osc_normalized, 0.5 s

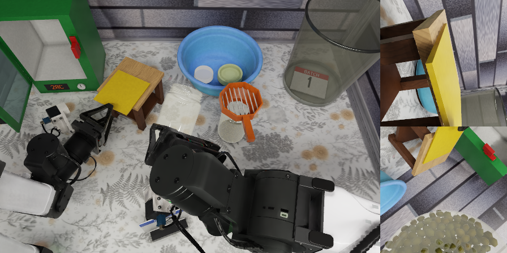R 210 23 298, 80 39 -46, -2 78 63, 63. L 357 192 133, 88 -46 -9, -2 -22 97, 52. Camera -3 -2 709, 49 -2 -87, 0 -100 2

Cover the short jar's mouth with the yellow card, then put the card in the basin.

[0.000, 0.000, 0.000, 0.000, 0.000, 0.000, 0.16, 0.003, 0.000, 0.005, 0.000, -0.006, -0.003, -0.07]
